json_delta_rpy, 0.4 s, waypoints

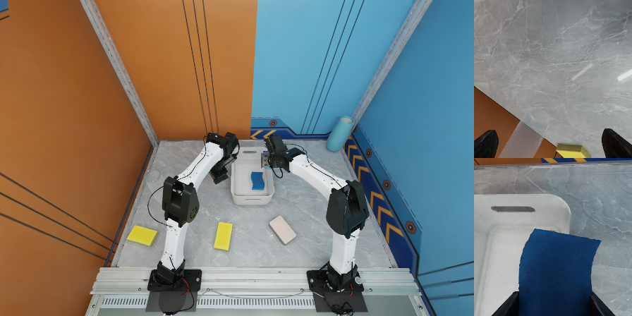R 471 -85 151, 61 11 -79, 7 -99 -8, 55. L 403 189 150, 18 37 -91, -75 -54 -37, 94. Camera -113 56 881, 64 1 -77, 1 -100 -1

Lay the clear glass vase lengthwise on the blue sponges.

{"right": {"position": {"x": -20.5, "y": 74.9, "z": 15.0}, "rotation": {"roll": 2.6, "pitch": -6.2, "yaw": 14.0}, "grip": 0.38}, "left": {"position": {"x": -20.3, "y": 49.9, "z": 5.0}, "rotation": {"roll": 12.1, "pitch": 8.5, "yaw": -7.5}}}
